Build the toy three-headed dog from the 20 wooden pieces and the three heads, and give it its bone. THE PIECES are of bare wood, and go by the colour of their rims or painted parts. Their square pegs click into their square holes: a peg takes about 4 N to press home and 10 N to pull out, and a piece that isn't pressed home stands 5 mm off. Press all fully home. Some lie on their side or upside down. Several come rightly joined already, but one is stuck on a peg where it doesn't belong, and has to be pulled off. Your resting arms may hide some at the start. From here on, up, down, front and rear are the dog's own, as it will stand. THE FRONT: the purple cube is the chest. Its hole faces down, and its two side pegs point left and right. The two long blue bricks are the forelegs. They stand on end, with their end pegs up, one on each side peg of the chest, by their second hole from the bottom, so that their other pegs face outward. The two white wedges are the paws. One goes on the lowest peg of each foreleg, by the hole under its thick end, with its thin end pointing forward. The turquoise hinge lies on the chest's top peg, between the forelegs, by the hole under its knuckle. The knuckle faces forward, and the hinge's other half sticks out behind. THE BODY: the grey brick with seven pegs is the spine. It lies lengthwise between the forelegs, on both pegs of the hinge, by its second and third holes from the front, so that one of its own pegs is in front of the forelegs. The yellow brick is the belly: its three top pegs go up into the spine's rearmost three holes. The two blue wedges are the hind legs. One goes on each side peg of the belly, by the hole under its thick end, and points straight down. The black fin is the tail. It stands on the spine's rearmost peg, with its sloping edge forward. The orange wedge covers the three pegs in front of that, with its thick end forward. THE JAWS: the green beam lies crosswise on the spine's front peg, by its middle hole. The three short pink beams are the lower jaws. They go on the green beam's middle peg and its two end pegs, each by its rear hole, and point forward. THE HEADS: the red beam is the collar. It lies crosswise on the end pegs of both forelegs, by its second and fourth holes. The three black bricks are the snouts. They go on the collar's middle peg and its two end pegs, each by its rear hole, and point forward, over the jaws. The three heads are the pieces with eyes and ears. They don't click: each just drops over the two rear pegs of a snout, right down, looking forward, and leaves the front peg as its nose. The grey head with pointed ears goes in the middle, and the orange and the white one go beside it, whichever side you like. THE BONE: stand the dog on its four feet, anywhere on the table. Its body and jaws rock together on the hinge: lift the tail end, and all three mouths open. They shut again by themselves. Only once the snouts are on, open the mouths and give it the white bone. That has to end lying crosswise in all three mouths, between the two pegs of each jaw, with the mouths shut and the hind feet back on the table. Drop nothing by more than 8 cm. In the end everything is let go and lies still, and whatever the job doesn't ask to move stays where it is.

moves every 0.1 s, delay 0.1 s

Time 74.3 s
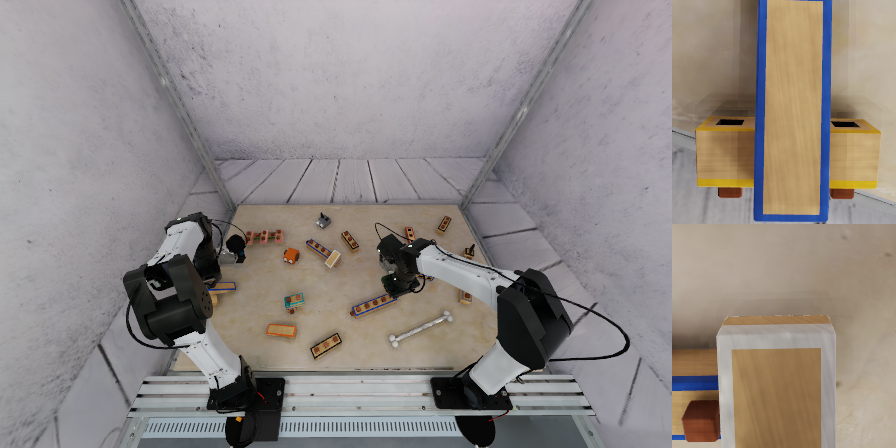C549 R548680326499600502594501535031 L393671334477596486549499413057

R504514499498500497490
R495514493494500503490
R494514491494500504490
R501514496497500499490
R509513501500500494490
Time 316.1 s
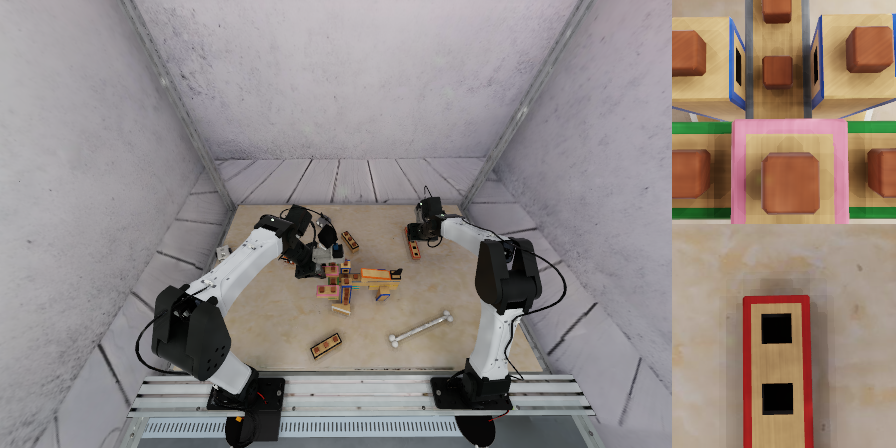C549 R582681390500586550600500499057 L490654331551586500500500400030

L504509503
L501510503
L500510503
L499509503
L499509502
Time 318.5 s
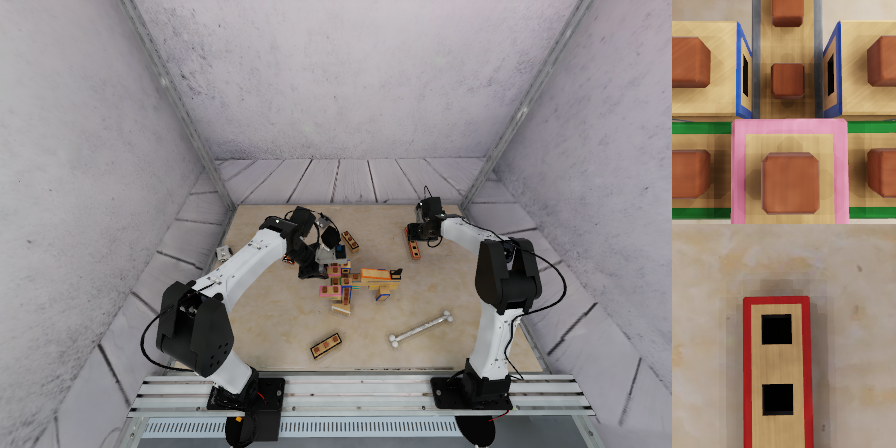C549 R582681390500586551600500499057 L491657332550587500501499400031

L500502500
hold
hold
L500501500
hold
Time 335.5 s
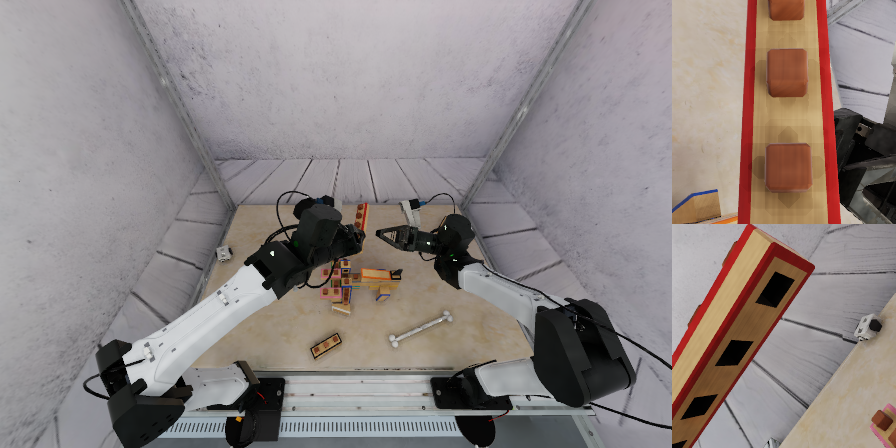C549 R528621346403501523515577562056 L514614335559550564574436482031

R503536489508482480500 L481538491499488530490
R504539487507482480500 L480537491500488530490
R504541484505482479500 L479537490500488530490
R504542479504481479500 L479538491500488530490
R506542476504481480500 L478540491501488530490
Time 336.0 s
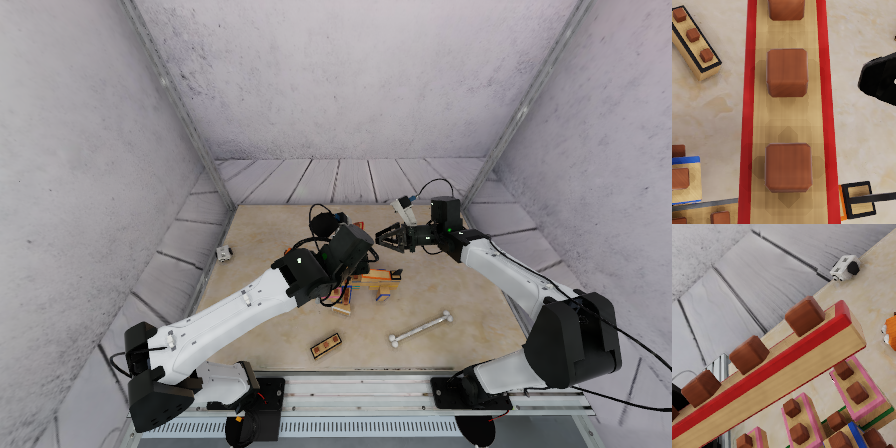C549 R528627344403522506518559579056 L513627330534566567593464488031

R506540476503483481500 L477539492501488528490
R507534479500487484500 L478530494501489522490
R506528482499490487500 L478526497502490516490
R504522485498491490500 L480523498502492512490
R502520488498493491500 L482523498501493510490
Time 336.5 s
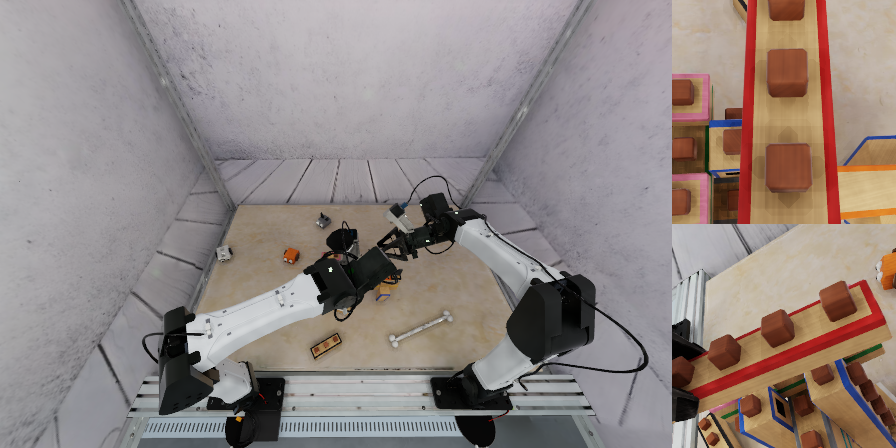C549 R530634339409541494514546588056 L511638327511571570599489495031

R501518491497494493500 L484525498500494509490
R500517492496495494500 L486523499500495508490
R500515494495496494500 L487521499501495508490
R500514495495497495500 L488519498501496507490
R500513495494497495500 L489519498501496507490
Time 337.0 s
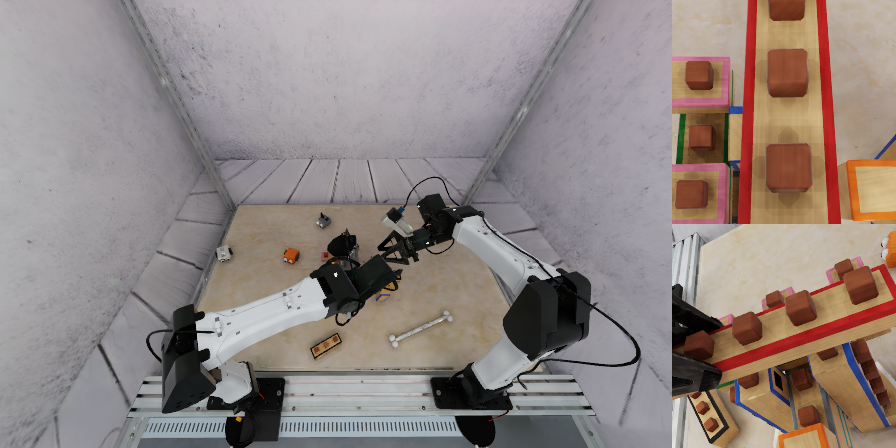C549 R530636338412546491512541591056 L510643326507571570600493497031

R500513495494497495500 L488519498501496507490
R499513496494497496500 L488517499501496507490
R499512496493498497500 L488514499501496506490
R499512496493499498500 L488511500500496505490
R499511496492500498500 L487510499500496505490
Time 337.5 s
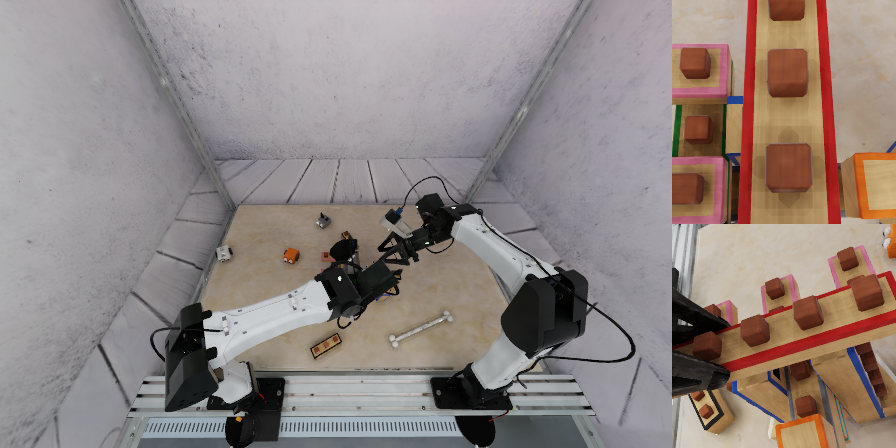C549 R531637337414549490511538592056 L510646326505571570600495498031

R499510497492500498500 L487510499500496506490
R499509497493500498500 L487510499500497506490
R499506498495500499500 L489509499500497505490
L491507499500498504490
L494503499500499503490
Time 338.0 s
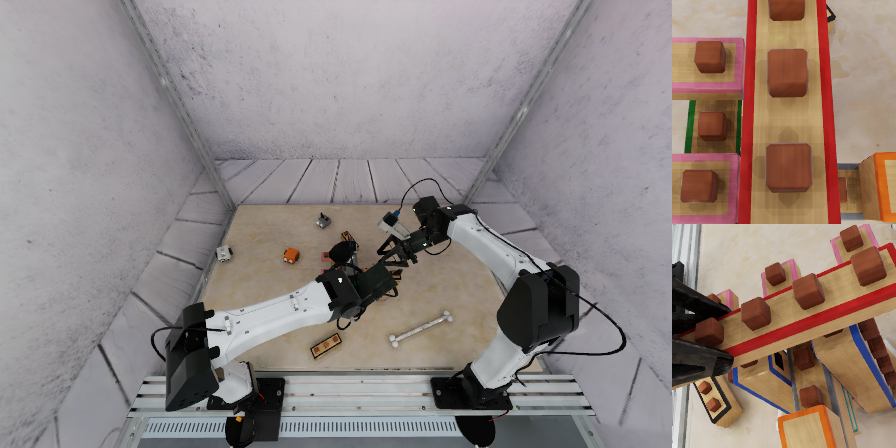C549 R530640337415550486511543589056 L508648326501571571600498500031

L496501499
hold
hold
hold
hold
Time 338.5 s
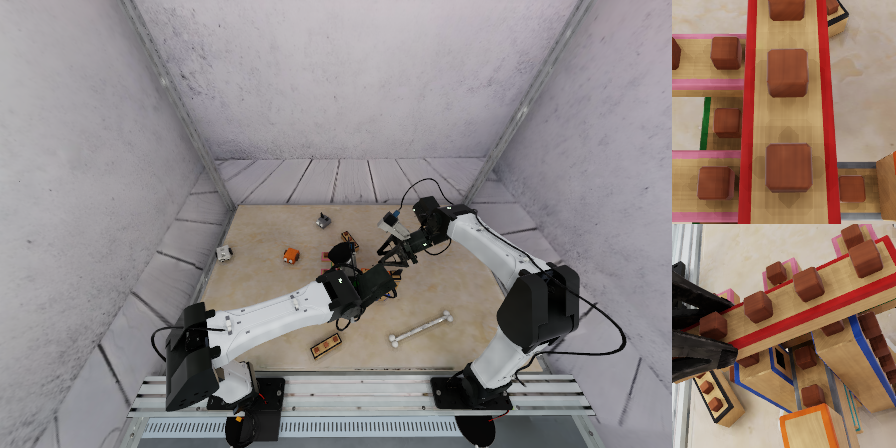C549 R530640337415550486511544589056 L507649326499571571600500501031

hold
L501503500
L501506499500500501490
L501505499
L503503500
L503503501
L502503501
L503502501
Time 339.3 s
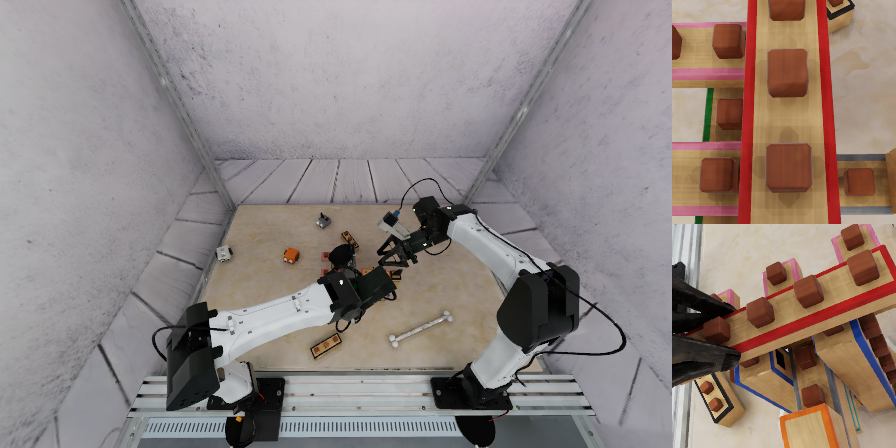C549 R530640337415550486511544589056 L506650325498571570600502501031

L503500502
L504499502
L504499502
L504499502
L503499502
L502499501
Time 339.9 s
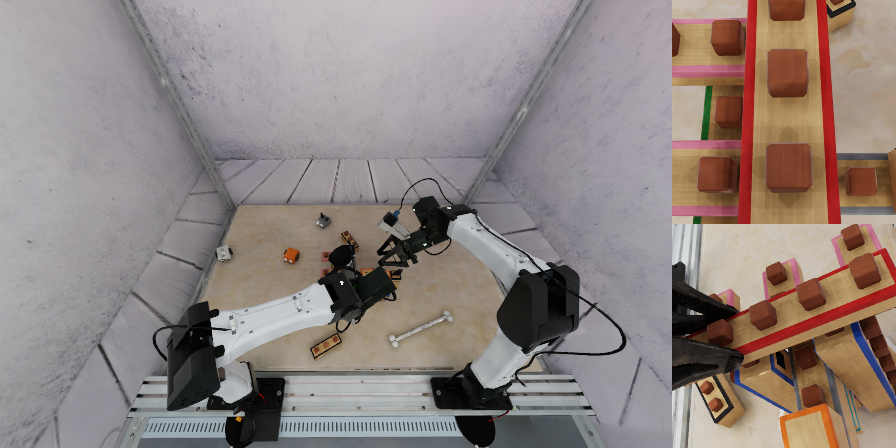C549 R530640337415550486511544589056 L507651325498571570600502501031

L502499501
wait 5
L501500500500501501490
L501501500
hold
hold
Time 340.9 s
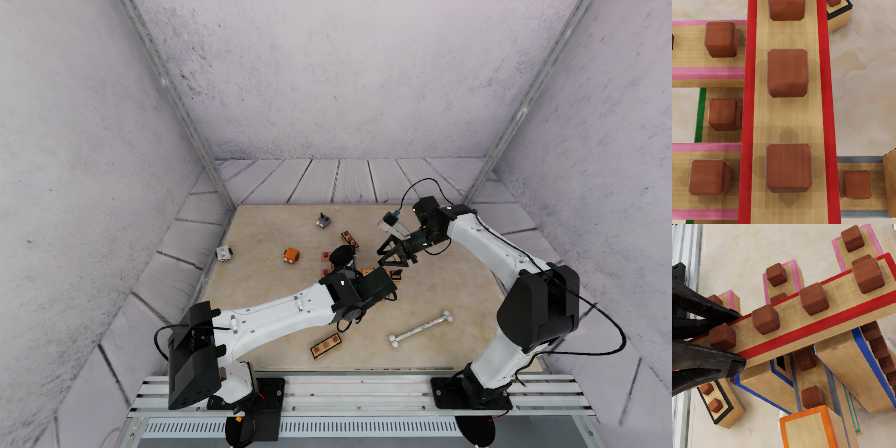C549 R530640337414550486511544589056 L507651326498571571600502501031

L500501500
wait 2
L499502499
L499502499
L499503499
L499503500
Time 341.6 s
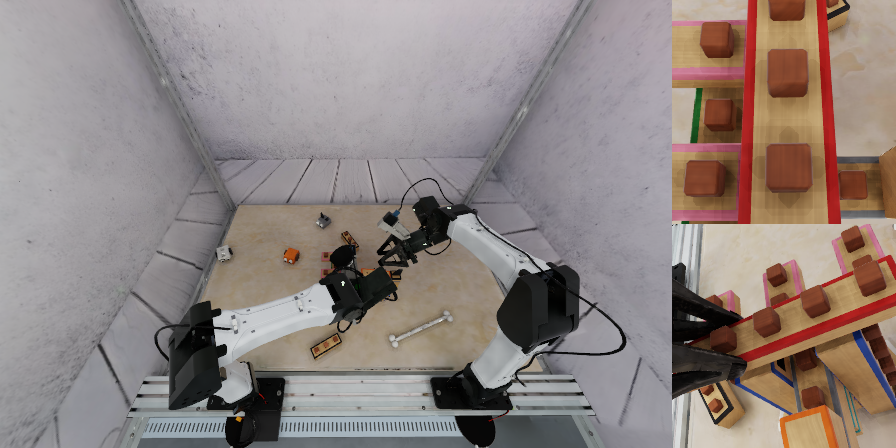C549 R530640337414550486511544589056 L508651326499571571600501501031

L499503500
L499503500
L499505500
L500506500
L500504500
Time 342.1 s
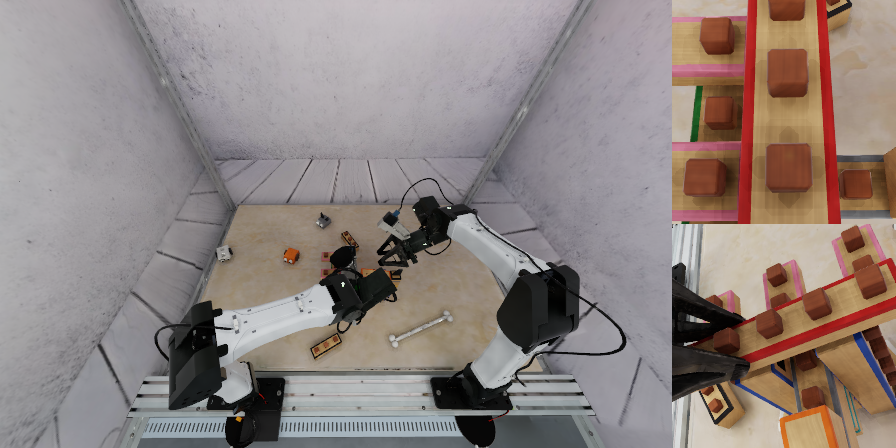C549 R530640337414550486511544589056 L507652326498570571600502501031

L500503500
L500502500
L499502499
L499502500
L500502500
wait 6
L500501499500500500527
L499501499500500500527
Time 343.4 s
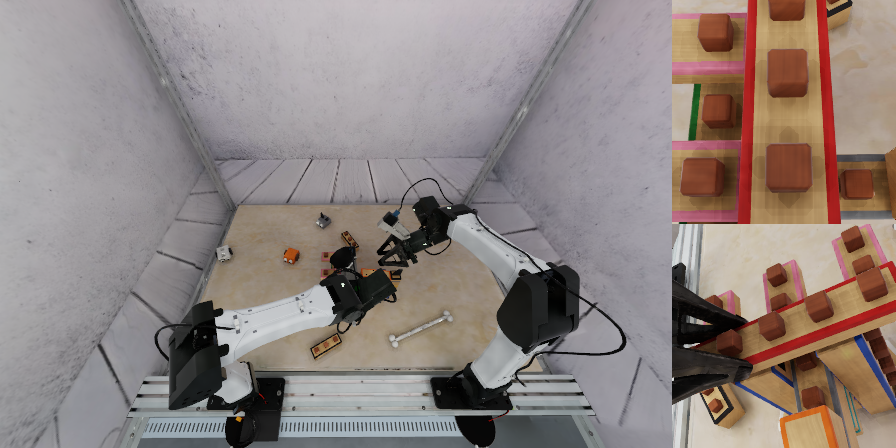C549 R530640337414550486511544589056 L507653326498570571600502501033

L500501499500500500524
hold
hold
hold
R512505509499507497500 L500492493
R523509518498515495500 L500484486
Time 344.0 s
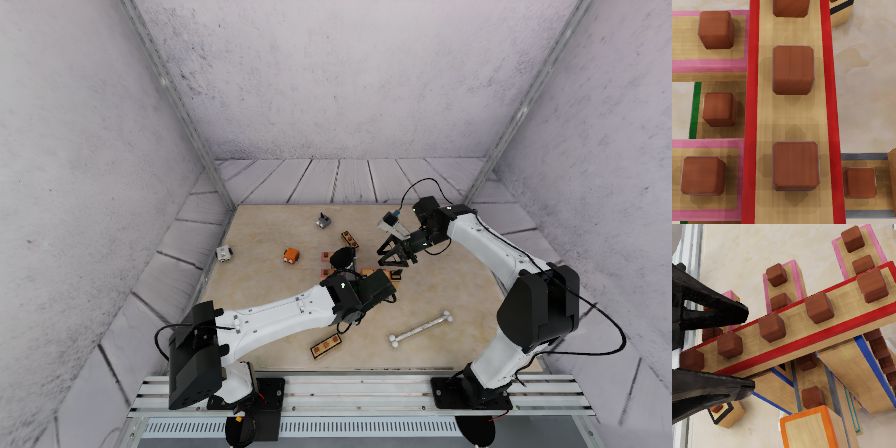C549 R530640337414550486511544589056 L507653325498570571600502500057

R523510517498514495500 L500483487
R530515521497518492500 L498470490497497498500
R531518525497520490500 L494459493494496496500
R536523528496524489500 L494460500487496495500
R540523531496526488500 L493473504480497496500
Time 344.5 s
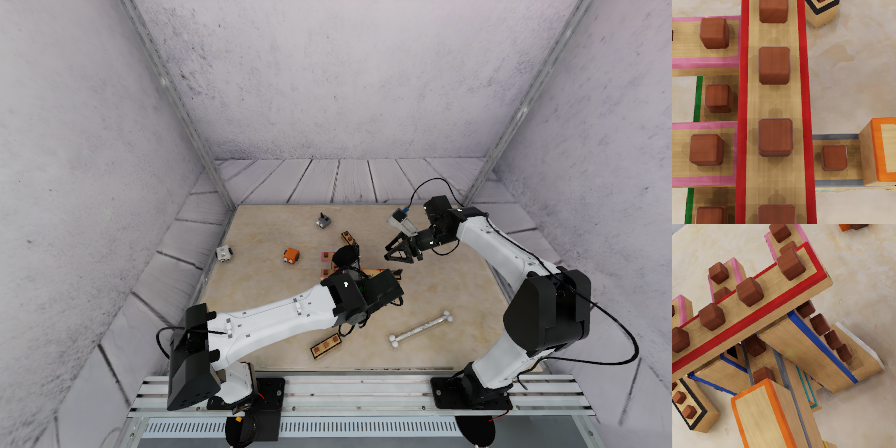C549 R538643343415553500529547584056 L509644322500572569600500499057

R541523532497527488500 L491489508475498498500
R541522533497527488500 L491500508472499499500
R541523533497527487500 L494506504471501498500
R542523534497528487500 L496505502471502496500
R543523534497528487500 L497506501471502495500
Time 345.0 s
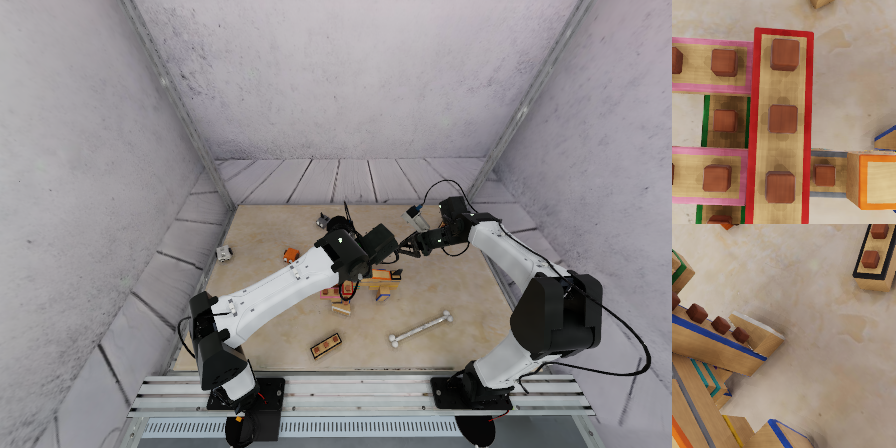C549 R553650355427564522560545566056 L508638330502588547600494506057

R545524533497528487500 L498507501471502495500
R546524534497529488500 L498512501471502495500
R547526534496529488500 L498516501471502494500
R547529534495529488500 L498512495478503496500
R548531534495529487500 L499505490485503497500
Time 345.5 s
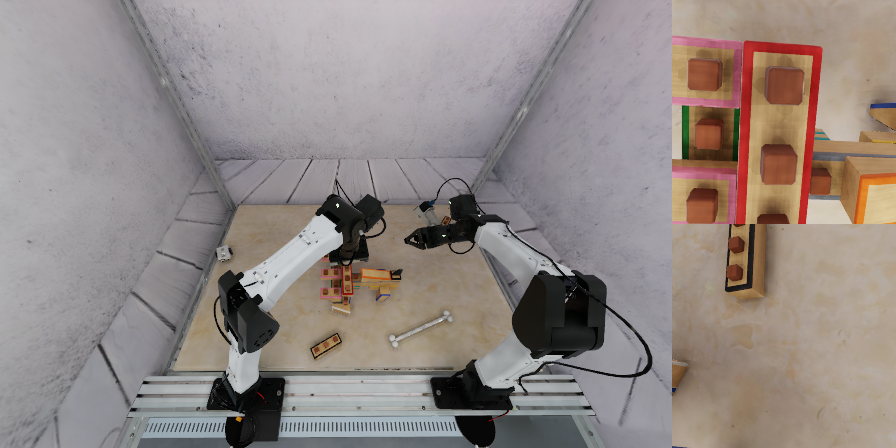C549 R566655365444573540582540542056 L508644336507598519599491510057

R549530535495530487500 L500498487491503497500
R549525537496530487500 L501494489494502497500
R551521538498530487500 L500495492496501497500
R551520538498530487500 L500495494497500498500
R553521536498530487500 L500496496
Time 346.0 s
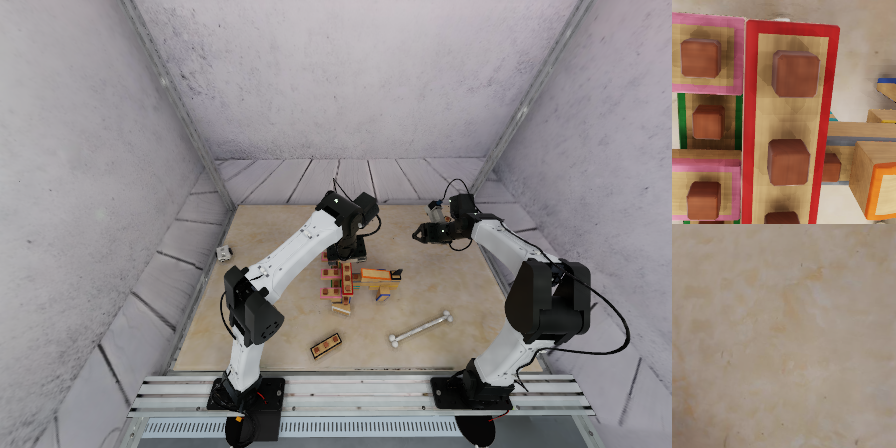C549 R578663375464581547593532515056 L508644334508599512599491509057

R553521536498530487500 L500496497
R554521534498531486500 L500498499
R554521533498531486500
R555520532498531486500
R555520531497531486500
